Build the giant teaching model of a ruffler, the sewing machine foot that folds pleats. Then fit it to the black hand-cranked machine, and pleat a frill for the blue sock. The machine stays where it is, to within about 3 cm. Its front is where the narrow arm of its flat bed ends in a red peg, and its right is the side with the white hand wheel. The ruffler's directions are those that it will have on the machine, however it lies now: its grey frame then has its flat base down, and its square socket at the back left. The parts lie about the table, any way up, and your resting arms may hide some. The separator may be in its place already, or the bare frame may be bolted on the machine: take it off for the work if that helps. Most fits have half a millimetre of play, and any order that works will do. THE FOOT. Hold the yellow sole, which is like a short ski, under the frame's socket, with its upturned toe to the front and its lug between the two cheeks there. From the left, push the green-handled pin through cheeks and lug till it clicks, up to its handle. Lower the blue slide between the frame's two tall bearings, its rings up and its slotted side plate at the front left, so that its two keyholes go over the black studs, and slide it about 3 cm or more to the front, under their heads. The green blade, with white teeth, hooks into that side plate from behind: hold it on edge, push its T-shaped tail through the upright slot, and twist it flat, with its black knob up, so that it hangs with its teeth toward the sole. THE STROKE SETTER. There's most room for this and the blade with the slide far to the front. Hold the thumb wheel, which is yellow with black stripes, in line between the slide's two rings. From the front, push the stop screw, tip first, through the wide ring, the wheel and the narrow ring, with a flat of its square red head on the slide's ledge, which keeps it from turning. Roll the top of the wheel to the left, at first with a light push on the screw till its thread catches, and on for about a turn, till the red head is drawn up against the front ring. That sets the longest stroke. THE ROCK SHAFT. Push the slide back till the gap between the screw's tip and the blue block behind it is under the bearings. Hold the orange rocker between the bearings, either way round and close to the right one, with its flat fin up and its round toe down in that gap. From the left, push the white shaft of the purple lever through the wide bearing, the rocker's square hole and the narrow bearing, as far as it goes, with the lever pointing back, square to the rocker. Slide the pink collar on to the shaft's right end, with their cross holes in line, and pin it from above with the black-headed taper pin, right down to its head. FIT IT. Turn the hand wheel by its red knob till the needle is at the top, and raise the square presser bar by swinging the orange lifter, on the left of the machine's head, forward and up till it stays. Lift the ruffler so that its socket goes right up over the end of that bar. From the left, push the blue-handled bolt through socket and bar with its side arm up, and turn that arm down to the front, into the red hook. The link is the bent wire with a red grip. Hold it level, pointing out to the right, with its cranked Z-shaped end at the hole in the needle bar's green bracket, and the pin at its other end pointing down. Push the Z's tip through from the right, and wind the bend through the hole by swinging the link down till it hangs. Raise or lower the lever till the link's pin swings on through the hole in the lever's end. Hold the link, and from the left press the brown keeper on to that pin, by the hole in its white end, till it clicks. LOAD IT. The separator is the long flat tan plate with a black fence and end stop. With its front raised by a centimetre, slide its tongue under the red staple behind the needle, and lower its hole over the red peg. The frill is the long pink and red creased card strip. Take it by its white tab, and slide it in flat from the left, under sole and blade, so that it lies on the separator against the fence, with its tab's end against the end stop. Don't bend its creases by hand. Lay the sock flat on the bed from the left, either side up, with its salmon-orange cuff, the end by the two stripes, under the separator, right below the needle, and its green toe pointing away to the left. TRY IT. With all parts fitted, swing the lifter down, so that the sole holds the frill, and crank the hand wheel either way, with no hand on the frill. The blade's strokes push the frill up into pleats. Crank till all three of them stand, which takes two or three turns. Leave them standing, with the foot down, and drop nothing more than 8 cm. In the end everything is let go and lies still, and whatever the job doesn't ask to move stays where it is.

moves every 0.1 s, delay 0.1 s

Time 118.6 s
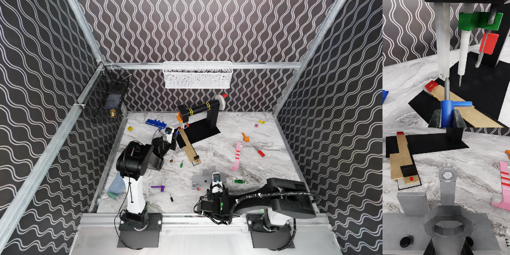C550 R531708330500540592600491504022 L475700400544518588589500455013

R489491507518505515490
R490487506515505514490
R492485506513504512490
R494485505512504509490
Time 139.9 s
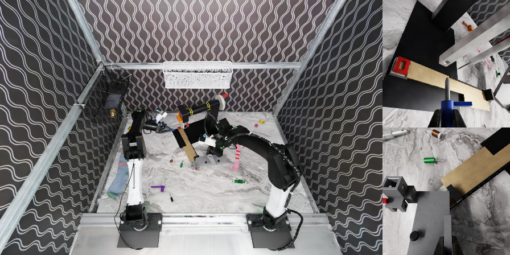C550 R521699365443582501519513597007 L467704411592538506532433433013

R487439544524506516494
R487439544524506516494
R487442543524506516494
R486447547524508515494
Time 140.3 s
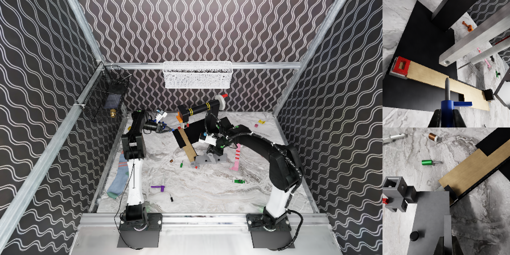C550 R522694368442581508524508597007 L467704411592538506532433433013

R487466533516509511494
R488493516505508506494
R488512510499509503494
R488517510499509502494
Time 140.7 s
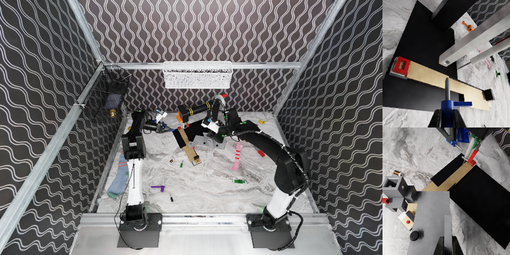C550 R522679384438570535538489592007 L467704411592538506532433433013

R487522512499510503494
R487527513499510503494
R487535513499510503494
R487542513498510503494
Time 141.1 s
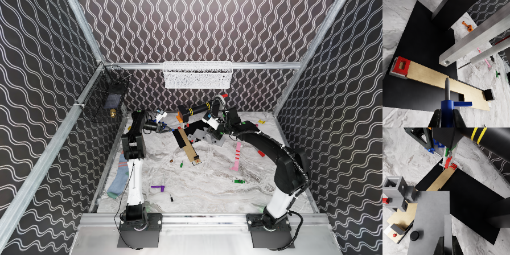C550 R523677390442566547552485584007 L467704411592538506532433433013

R487547511497509504494
R487548511497509504494
R488545509498509505494
R488541509500509506494
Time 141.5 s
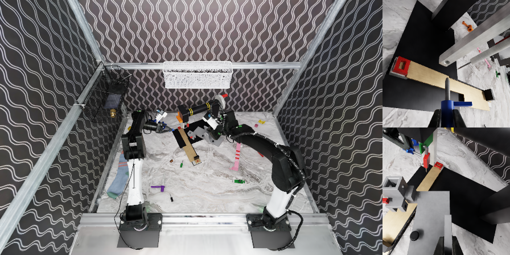C550 R523683396448564556564486575007 L467704411592538506532433433013

R489539507501509507494
R489539506501509507494
R490538505501509507494
R490536505501509508494
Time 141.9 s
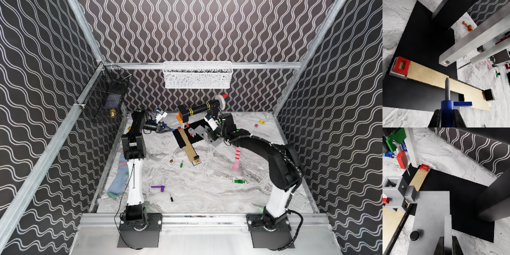C550 R525688401453560565575488565007 L467704411592538506532433433013

R491535503502509508494
R492533503502509508494
R493533501502508509494
R493532500502508509494
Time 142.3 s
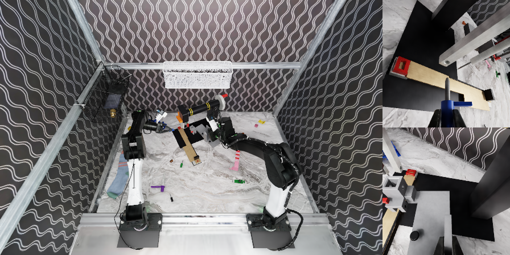C550 R527692404458555572583491555007 L467704411592538506532433433013

R494531499503508509494
R494530498503508509494
R492532493501504506494
R491535489499500503494
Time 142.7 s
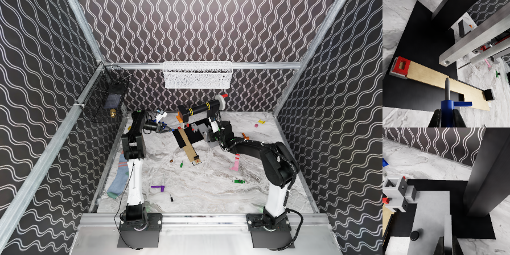C550 R529695406464550579590497544007 L467704411592538506532433433013

R486534493498498501494
R482534497497496500494
R475535506497496500494
R469532514498495500494
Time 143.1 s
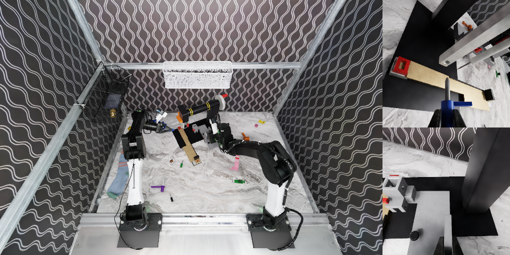C550 R529700407467550580592499539007 L467704411592538506532433433013

R465528518499495500494
R466528515499495500494
R472529505498495499494
R473530499497496499494
